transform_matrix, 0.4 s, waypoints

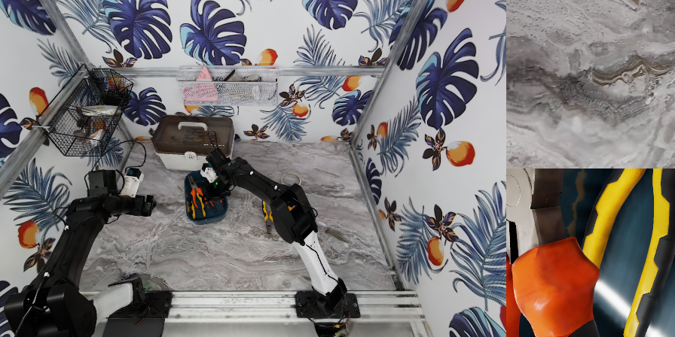R 341 116 99, -7 60 -80, 44 -70 -56, 16. L 295 327 160, 55 -9 -83, -16 -99 0, 83. Camera -119 -64 882, 62 0 -79, 0 -100 0
right matrix: 0.895 0.440 -0.072 0.341 0.393 -0.701 0.596 0.116 0.212 -0.562 -0.800 0.099; gripper: 0.016
left matrix: 0.822 -0.163 0.546 0.295 -0.136 -0.987 -0.090 0.327 0.553 0.000 -0.833 0.160; gripper: 0.083

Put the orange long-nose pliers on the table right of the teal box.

right matrix: 0.897 0.434 -0.086 0.332 0.399 -0.710 0.580 0.074 0.191 -0.554 -0.810 0.099; gripper: 0.000
left matrix: 0.868 -0.053 0.495 0.315 -0.027 -0.998 -0.059 0.294 0.497 0.038 -0.867 0.160; gripper: 0.037
